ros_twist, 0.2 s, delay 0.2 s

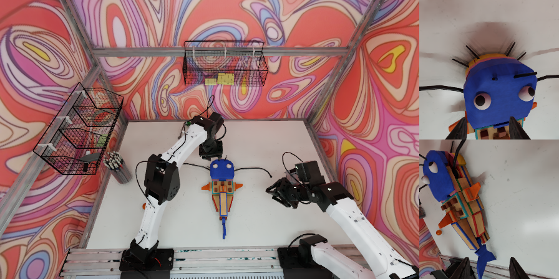R 200 -182 156, 32 52 -79, -42 -67 -61, 40. L 385 37 131, 3 -22 -97, -3 -97 22, 42. Camera -116 69 891, 63 -1 -78, -1 -100 0

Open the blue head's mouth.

right_twist: {linear: {x: 0.000, y: 0.000, z: 0.000}, angular: {x: 0.00, y: 0.00, z: 0.00}}
right_gripper: {position: 0.039}
left_twist: {linear: {x: 0.002, y: 0.002, z: 0.002}, angular: {x: 0.00, y: 0.00, z: 0.00}}
left_gripper: {position: 0.042}
